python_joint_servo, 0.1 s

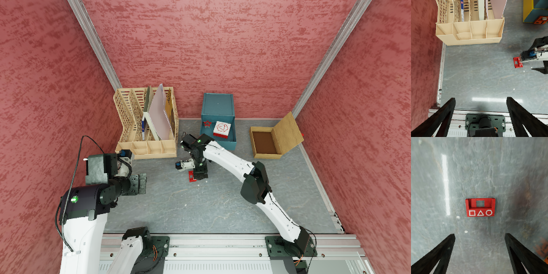R joints 50 146 143 -82 -4 -48, 316 88 63, 0 9 -100, 99 14 1, 83. L joints 8 48 67 -76 2 7, 187 326 243, 53 4 -85, 3 -100 -3, 88. Camera -47 59 799, 63 -1 -78, 0 -100 1
right.servo_j([0.871, 2.551, 2.489, -1.436, -0.067, -0.835])
right.gripper.move(0.083)
left.servo_j([0.144, 0.834, 1.166, -1.330, 0.039, 0.116])
left.gripper.move(0.088)

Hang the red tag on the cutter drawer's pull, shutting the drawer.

right.servo_j([0.871, 2.551, 2.489, -1.436, -0.069, -0.836])
right.gripper.move(0.082)
left.servo_j([0.177, 0.812, 1.141, -1.359, 0.093, 0.146])
